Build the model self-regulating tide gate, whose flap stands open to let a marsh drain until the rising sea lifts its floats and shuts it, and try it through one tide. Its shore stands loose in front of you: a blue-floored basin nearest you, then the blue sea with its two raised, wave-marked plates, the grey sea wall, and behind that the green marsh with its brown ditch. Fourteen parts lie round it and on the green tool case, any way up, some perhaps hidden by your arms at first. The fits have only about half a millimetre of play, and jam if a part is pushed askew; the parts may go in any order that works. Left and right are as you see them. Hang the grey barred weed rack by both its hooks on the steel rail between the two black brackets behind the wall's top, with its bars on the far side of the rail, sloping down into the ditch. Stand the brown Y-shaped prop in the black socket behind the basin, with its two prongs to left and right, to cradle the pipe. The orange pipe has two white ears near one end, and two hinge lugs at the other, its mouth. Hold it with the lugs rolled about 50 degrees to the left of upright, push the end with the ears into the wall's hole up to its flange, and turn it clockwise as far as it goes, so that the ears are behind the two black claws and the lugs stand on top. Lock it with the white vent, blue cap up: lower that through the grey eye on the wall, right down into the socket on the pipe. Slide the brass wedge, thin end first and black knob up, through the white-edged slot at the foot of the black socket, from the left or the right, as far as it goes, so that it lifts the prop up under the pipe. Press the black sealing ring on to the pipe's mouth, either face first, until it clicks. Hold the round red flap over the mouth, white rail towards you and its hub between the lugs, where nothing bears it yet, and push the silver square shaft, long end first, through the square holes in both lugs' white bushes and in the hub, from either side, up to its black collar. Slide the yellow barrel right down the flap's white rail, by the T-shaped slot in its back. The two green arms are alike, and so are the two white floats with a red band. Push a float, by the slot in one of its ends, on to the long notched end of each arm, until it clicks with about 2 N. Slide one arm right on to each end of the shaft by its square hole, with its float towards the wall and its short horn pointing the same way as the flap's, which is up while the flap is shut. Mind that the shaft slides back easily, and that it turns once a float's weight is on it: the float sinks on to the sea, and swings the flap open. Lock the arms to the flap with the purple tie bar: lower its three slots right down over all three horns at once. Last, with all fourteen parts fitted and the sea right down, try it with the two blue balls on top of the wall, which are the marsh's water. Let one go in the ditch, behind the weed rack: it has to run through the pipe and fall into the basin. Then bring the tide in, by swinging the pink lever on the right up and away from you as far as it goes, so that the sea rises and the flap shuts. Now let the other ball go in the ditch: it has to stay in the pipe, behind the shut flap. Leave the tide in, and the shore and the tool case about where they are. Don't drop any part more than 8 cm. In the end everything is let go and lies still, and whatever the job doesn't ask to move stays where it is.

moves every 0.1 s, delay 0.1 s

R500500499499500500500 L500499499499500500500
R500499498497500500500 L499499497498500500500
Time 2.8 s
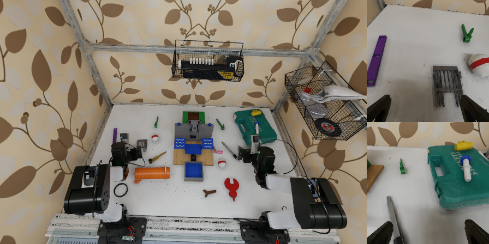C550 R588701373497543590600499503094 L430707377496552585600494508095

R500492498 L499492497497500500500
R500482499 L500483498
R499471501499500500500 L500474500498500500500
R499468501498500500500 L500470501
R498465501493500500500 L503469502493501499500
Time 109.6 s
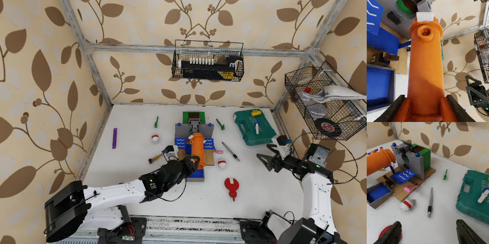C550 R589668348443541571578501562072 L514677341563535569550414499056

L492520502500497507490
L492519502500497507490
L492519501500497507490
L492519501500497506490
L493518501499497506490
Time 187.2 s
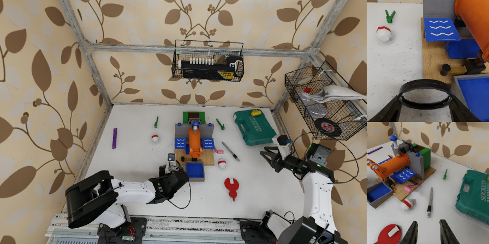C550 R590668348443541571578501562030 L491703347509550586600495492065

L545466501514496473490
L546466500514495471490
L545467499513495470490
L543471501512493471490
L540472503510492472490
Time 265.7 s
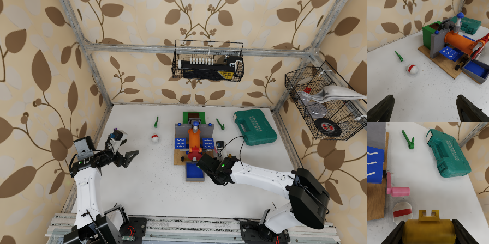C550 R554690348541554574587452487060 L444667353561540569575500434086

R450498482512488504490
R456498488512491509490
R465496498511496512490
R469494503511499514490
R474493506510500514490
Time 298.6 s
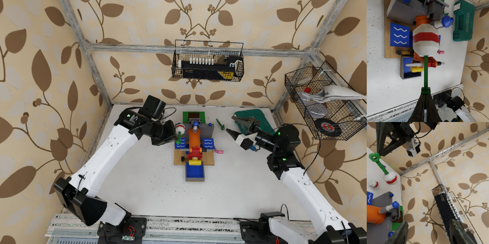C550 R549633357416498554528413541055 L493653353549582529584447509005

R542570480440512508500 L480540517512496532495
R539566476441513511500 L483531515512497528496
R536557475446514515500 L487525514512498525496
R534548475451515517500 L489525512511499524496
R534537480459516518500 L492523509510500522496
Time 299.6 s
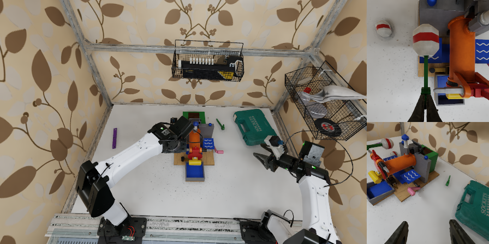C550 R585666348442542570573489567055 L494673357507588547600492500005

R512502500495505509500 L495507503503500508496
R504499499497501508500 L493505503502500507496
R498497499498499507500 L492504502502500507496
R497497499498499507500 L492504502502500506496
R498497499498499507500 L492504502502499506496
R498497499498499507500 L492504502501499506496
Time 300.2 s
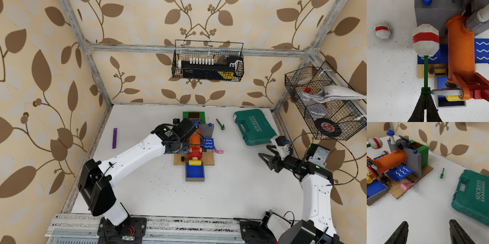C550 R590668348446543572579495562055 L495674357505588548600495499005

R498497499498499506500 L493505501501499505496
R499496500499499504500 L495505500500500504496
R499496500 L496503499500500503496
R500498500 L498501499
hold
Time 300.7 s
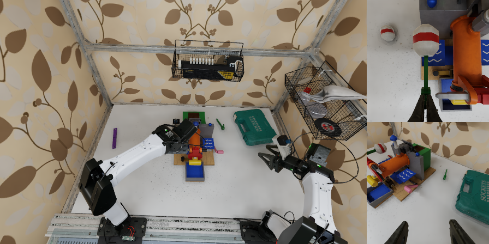C550 R590668348443541571578501563055 L493675358501587550600499499005

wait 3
L501500500501499500496
L503499501503498500496
L505499500503499500496
L506500499503499499496
L505499500503498498496
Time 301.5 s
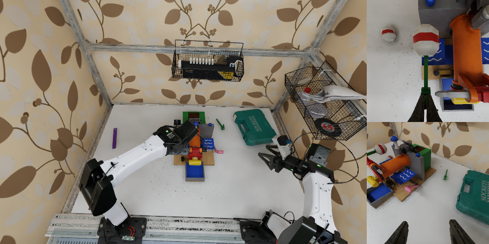C550 R590668348443541571578501563055 L494675357500586551600502498005

L503499502503498498496
L502497503503498497496
L502496504502497497496
L502495504502498497496
L503495504502498497496
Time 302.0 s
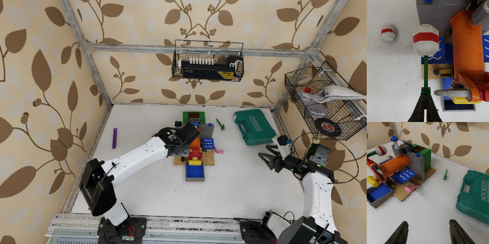C550 R590668348443541571578501563055 L494677356499586551600503498005

L503495504502498497496
L502495503502498497496
L502495502
L501496502
L501496501
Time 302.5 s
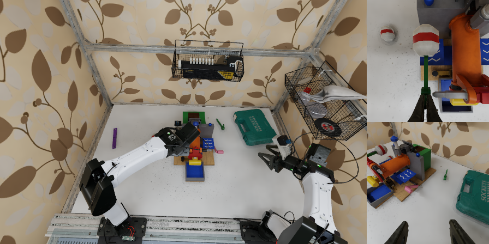C550 R590668348443541571578501563055 L495676357500585552600501500005

L501497501
L501497500
L500497500
L500498500
L500498500
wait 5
L500499500
L502499500
L504499500
L505499500
L506501499500500500496
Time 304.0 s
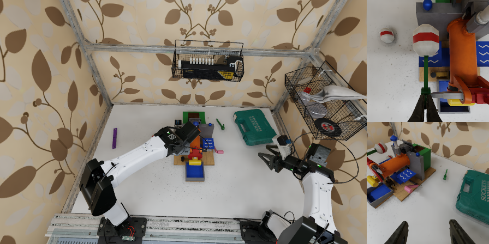C550 R590668348443541571578501562055 L495675357501585553600499500005

L505503499
L505504499
L505505499
L504506499
L503507499
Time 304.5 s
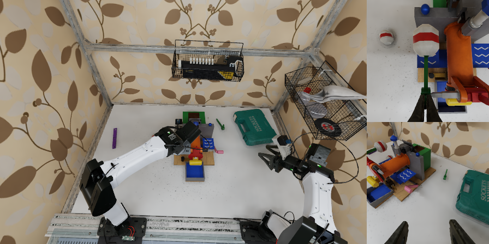C550 R590668348443541571578501562055 L496673357501584555600498500005

L503508499
L503508499
L503508499
L503507499
L502504499
hold
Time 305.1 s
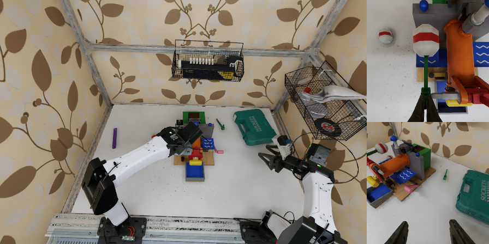C550 R590668348443541571578501562055 L497675357500584554600500500005

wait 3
L500500499
L502501498
L503501498
L506500498
L507501499
L508501499
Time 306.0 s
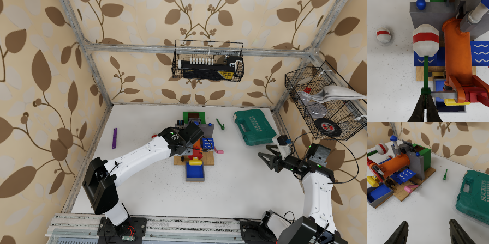C550 R590668348443541571578501562055 L498675357501584553600499500005

L507501500
L506500500
L505500500
L503500500
L502500500
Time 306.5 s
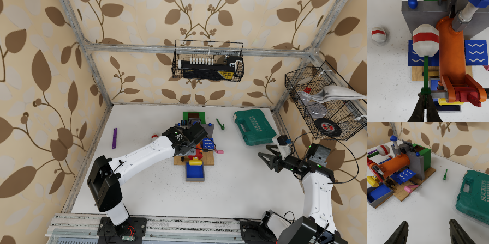C550 R590668348443541571578501562055 L502675357502585553600498499005

hold
hold
hold
hold
R497495498498502499500 L500500500501500501514
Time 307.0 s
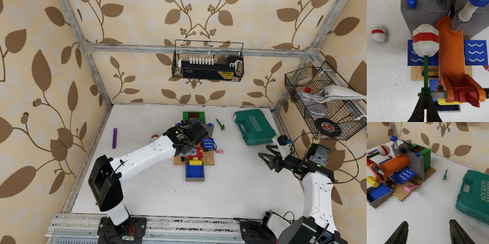C550 R590668348443541571578501562055 L502675357501585553600499500005

R495490496496504497500 L500500500501500501514
R493482501493508494500 L500500499500500501513
R492474507490511491500 L498501498
R496482526486515492490 L497498495
R502495541483519493490 L496495491498500501500
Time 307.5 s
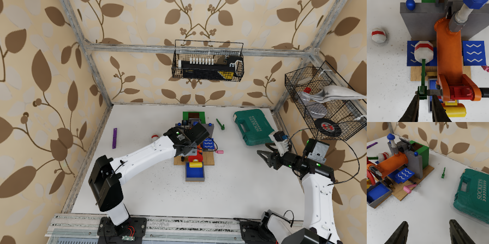C550 R587662349449549571581497559053 L503674357501584554600499500019

R505517557481522495488 L495488487497500502500
R507527568482523495493 L493482484497500502500
R503531573486522495500 L489479491496500502500
R498524574493520494500 L483481499494499503500
R491521575498517494500 L477490515492497503500
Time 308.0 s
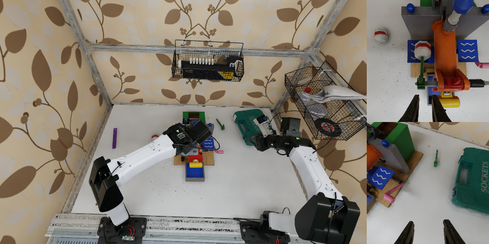C550 R584674370464571560589507545039 L503668354502585553600498499019

R486523574501514495500 L473502527490496503500
R479526573503511496500 L471519532487497504515
R475527571504509496500 L473527530487498504514
R470526567506506497500 L473530529487499502522
R468526563507504499500 L472531530488499501515
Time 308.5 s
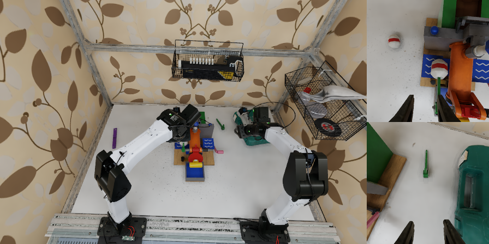C550 R576692395475578557594504535039 L493668368495588547599500510037

R474518548507503500500 L469533532489499499522
R480511537507502500500 L468534534490499498515
R488498525507502500500 L469535532492499497517
R493490519507502501500 L470536530493500497510
R495488514506502501500 L470538529494500496505
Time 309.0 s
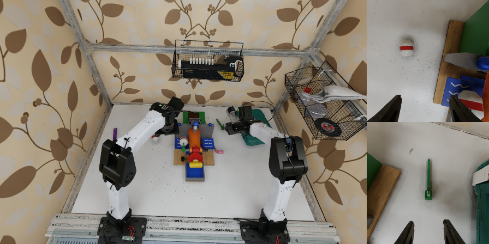C550 R569703408477578558594502535039 L479680383490593536598503520069

R495489511505501501500 L467543528493500496500
R495490510504501501500 L465551525493499496500
R495490510504501501500 L465556521493499496500
R495492508503501501500 L475549512493500497500
R496497505 L484539506494501497500
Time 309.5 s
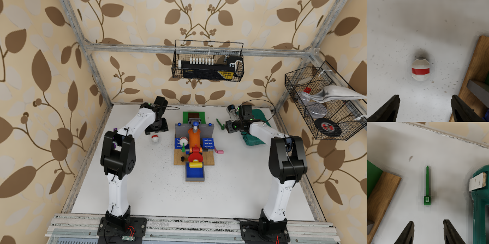C550 R568701410477576561594501534039 L463696394490595529596502527071

R498501502 L495523501496503497500
R500502500 L500515497497503497500
L501511495497503498500
L499511494496502498500
L499511493496502498500
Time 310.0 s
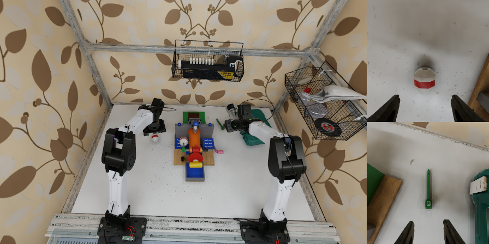C550 R567701411477575562594502534039 L461701397491595528596501528071

L499510493496502498500
L499509494496502499500
L499505496
L500503497
L500503498
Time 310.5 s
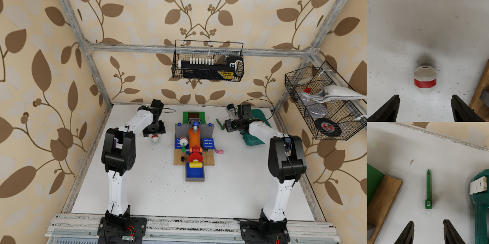C550 R567700411477575562594501534039 L461703396493596526597500526071

L499502498
L499501498
hold
hold
hold
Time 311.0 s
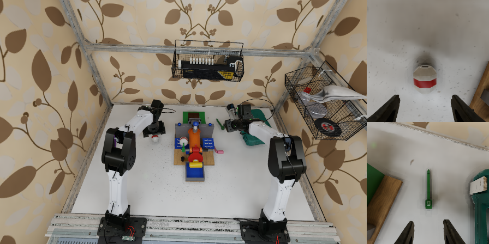C550 R567700411477575562594501534039 L461704395493597525597500525071

hold
hold
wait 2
R499504503501500499500 L500502503502500500500
R498508508 L500505505
R496518512 L500512508503500500500
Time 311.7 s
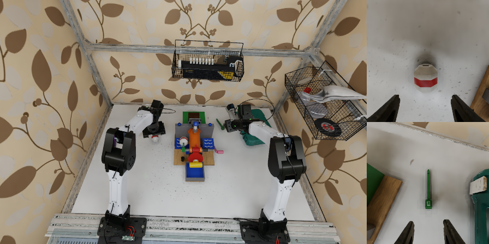C550 R567701411477575562594501534039 L461704395493597524597501525071

R493529516 L500517511504500500500
R492533516 L499525510504500500500
R491529516 L499527510
R492517515 L499523511503500500500
R494508513503500501500 L499518513503500500500
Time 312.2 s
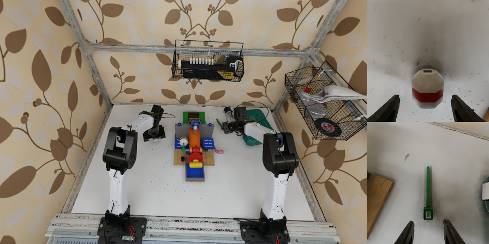C550 R566711415478577560594501534039 L460713395492597523597501526071

R495503509 L500511512503500500500
R496503506 L500507509
R497505504 L500503507
R497506503 L500501506
R497506503 L500501505
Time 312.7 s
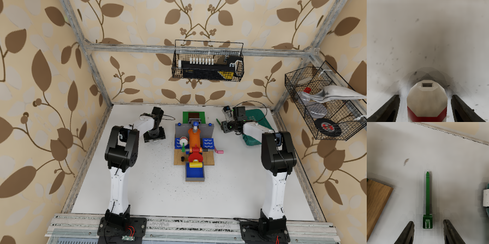C550 R565711417477575562594501534039 L460718396492597524596501526071

R497505502 L500500505
R498502501 L500500505
L500500504
L500500503
L500500502
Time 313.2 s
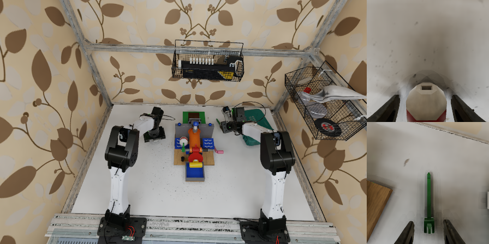C550 R564712418477575562594501534039 L460718397493596525597501526071

hold
hold
hold
hold
R500501499499500500462 L500500500500500500460
R500501499499500500462 L500500500500500500460
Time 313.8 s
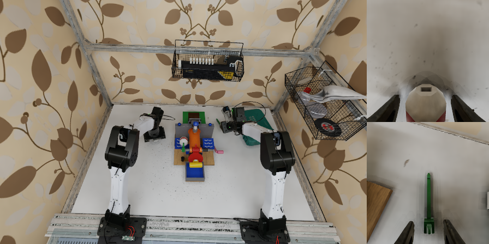C550 R564712418477575562594501534028 L460718398493596526597501526062

R500501499499500500484 L500500500500500500460
L500500500500500500461
L500500500500500500461
L500500500500500500461
hold
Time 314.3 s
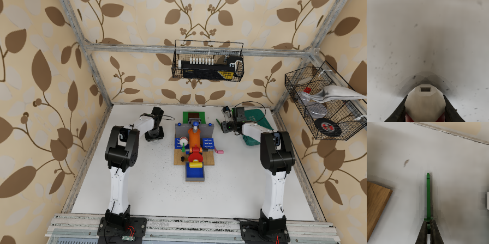C550 R564712418477575562594501534005 L460718398492596526597501526040

hold
hold
hold
R501498498 L502496498499502500490
R501496497498500499496 L504493497
R499484495 L508480502501510498490
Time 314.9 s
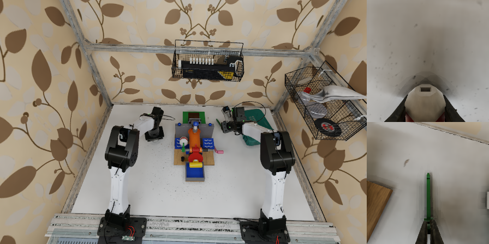C550 R564712418477575562594501534005 L460718398492596526597501526040

R498473493497500499496 L512468507504516496490
R491454489 L524453518511528494490
R486436486 L532440527517537491490
R480423482503498501496 L538432533524544490490
R478418481505498502496 L541427537529548490490
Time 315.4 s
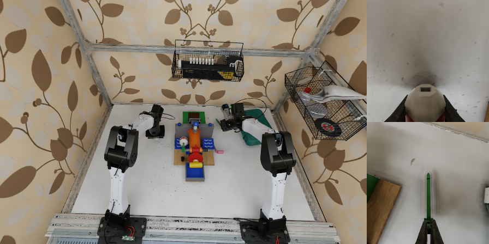C550 R562704415478579557594502534005 L465713400503596529600497500040

R479429478505498502496 L541429535533548492490
R482441477503498501496 L542430533535548493490
R485452476 L542429530538547495490
R487456477502499501496 L541427527540547496490
R488456476 L540425523542546498490
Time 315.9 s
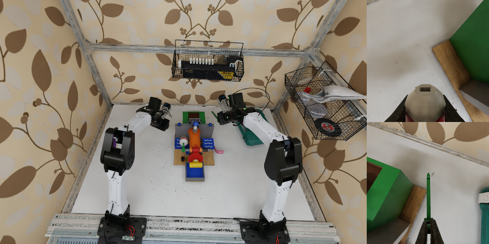C550 R552683409474577559592502538006 L477698410531583546585497447040

R488454476503499502496 L539423519544546499490
R486451473504499502496 L537422514547544500490
R484449470504499502496 L536419511549543500490
R482446462504499502496 L535417505551541501490
R480442458504498502496 L534417501552541502490
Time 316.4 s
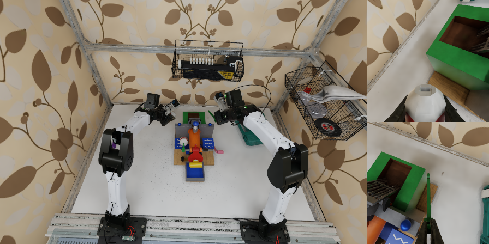C550 R545671399472577558591503541006 L488684416557562554549528417040

R479439451504498503496 L532418494553539502490
R478438446504498504496 L531419490554538503490
R479443445504497504496 L531419483556537503490
R481448446504497504496 L531420477557536503490
R483458456504498504496 L531422470557535502490
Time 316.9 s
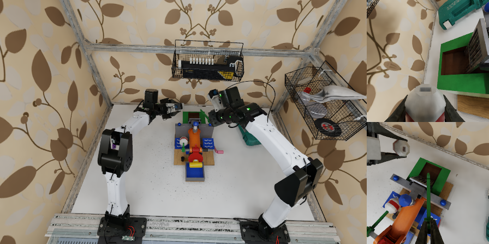C550 R532651381465573558588505547006 L497668417578537551512571430040

R484465465503499504496 L530424464557534502490
R486472480503500503496 L530431457553531501490
R488477491503501503496 L529437451549529500490
R493483500503502502496 L527447451538524499490
R495494505 L524454456529519498490
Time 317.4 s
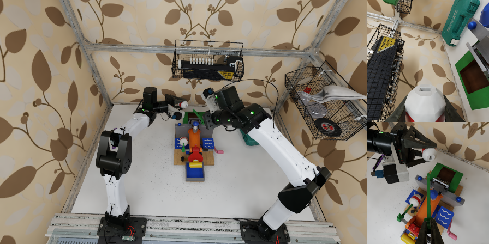C550 R523639371459570559586507551006 L505655408592516536493597475040

R498500505 L515462467520513498490
R499500503 L509467476514509498490
R500496501 L505470482510507497490
R501494500 L504472484508506497490
R500494500 L504473484507505497490
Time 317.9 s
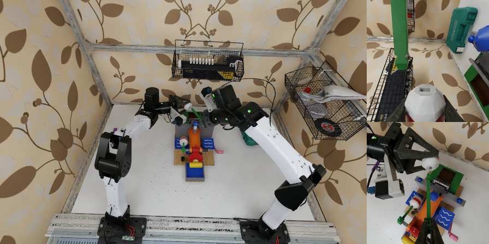C550 R522640372461571559586507550006 L509651403595511529491599490040

R500494500 L503473484507505497490
R500494500 L503476486506504498490
R501494500 L503483490504503498490
R501494501 L502493496
R501495500
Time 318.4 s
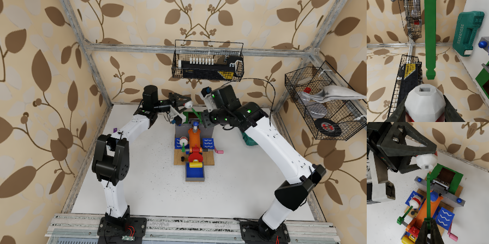C550 R522640372461571559587506549006 L509644399597507525493600498040

R500495500 L500505502
R500495500 L500505503
R500495500 L500504503
R500495500 L500504502
R501496500 L500504502
R501496500 L500504502
